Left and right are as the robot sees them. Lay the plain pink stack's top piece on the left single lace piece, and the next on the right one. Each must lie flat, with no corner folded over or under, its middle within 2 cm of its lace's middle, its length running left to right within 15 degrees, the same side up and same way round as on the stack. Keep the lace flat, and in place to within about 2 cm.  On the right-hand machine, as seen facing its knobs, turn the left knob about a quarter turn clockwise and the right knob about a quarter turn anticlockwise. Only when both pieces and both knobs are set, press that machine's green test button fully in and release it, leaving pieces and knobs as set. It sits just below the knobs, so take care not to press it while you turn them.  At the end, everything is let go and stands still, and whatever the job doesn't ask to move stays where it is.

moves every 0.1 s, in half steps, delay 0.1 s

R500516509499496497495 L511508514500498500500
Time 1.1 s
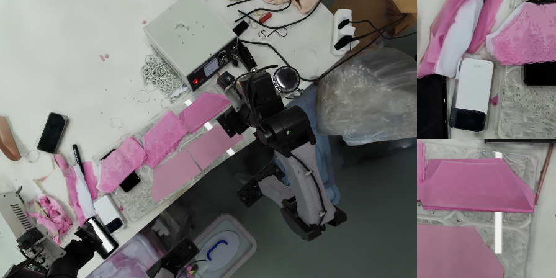C583 R517660289469588536577500564092 L410658203469587539576498565092

R498530517496492496495 L522516527501496498500
R496554530495486493486 L535528547502492496491
R495566540494480490488 L540526554504488500491
R494566544495478493494 L536520552506484501495
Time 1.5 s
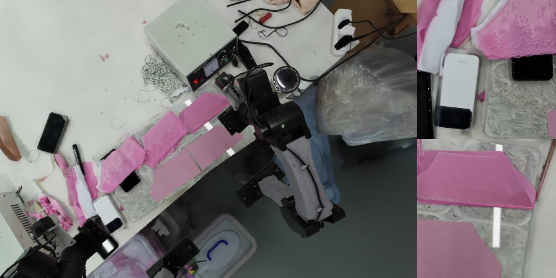C583 R518665291472590532575500567080 L415663209473589537578497563086

R490564546496476494487 L534516553507480504493
R490564546496476494487 L532516556510476503493
R490568546496474494493 L535522560508476502500
R491570549495474493487 L532524561508476502493
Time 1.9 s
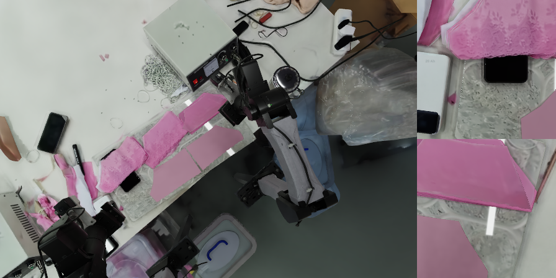C583 R517677297475593525568499574065 L424669218474589536576496565077

R491572549495474493488 L531528563506474501493
R492572547495474493494 L529534566505476498500
R493574546495474493487 L531538567505476498493
R494576544493474492487 L531538567505476498493
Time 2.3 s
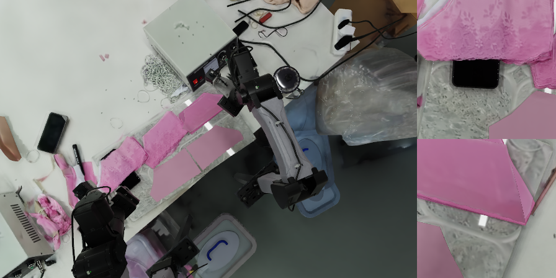C583 R517690305478596517558498582047 L433675229473590535571494570067

R495576545493474492493 L534536566504476500500
R497576541493474492489 L533536568504478500493
R500572540493476492489 L533536568504478500493
R500570540493476492494 L535532569507478499500
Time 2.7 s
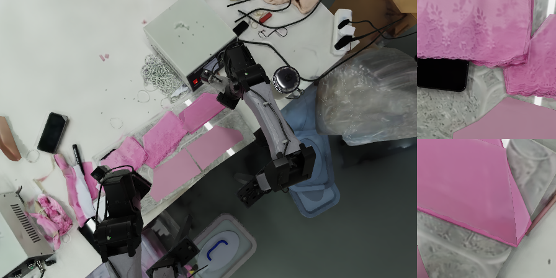C583 R516701311481598511549500587033 L440681238473590533567494574059

R501556534495480493494 L535528572507478499493
R502542532496484494494 L536522574509478500494
R503524530500488496500 L537518577511480501500
R504510527504492497500 L538518575511480501493
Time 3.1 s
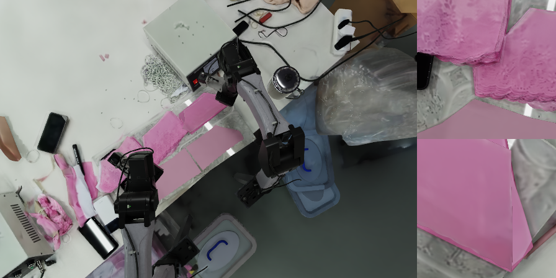C583 R515711314483599504540503592025 L448689248473591530562493578052

R507504517502496496500 L538520575509480500493
R508498511 L538522575509480500500
R509498509 L538524575509482500493
R507498508 L540526572507482499493
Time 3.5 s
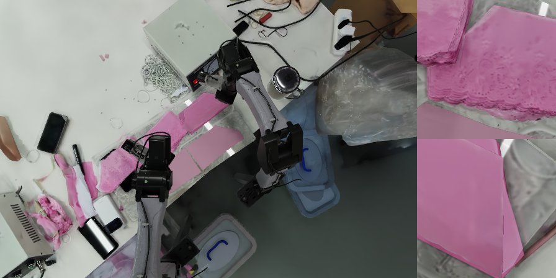C583 R515712316484599505538502593025 L456695259472592529557491582044

R507500508 L540526572507482499500
R506500505 L542526573507482499493
R505500503 L542530568504482500493
L543530566503484499500
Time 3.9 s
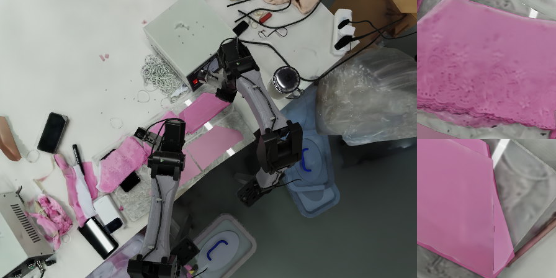C583 R515712318484599506538500593025 L464701270473592530552488584034

R502500496 L538532557500484500494
R503502495 L531530545497486501494
R503502495 L521528529495486502500
R501502494 L516524517494488504500
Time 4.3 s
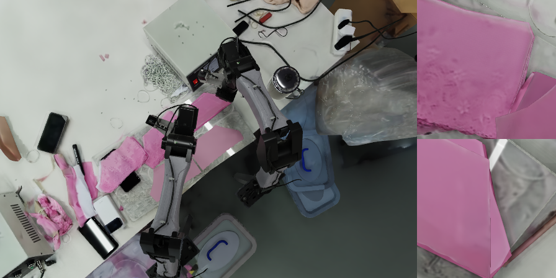C583 R515711318484599506538500593025 L472706284475591533547482586027

R501502494 L512520508493490505500
R501502494 L505516498492492507500
R501502494 L502516496490494506500
R500502496 L500516496490494506500
